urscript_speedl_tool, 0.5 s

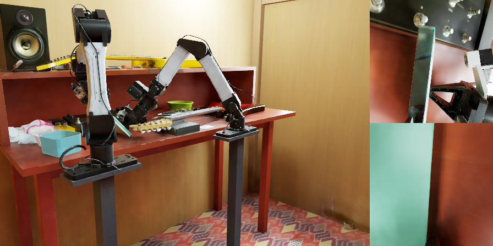R -271 300 1272, -64 70 -32, 51 69 51, 0. L -338 196 1222, 15 74 66, 49 -64 60, 42. Camera 312, 0 21 98, 100 0 0

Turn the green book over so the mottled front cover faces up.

speedl(in_tool([0.000, 0.004, -0.001, -0.02, 0.01, 0.02]), a=5) # right
rq_move(255) # right
speedl(in_tool([-0.006, 0.023, 0.019, 0.02, 0.05, -0.02]), a=5) # left
rq_move(144) # left
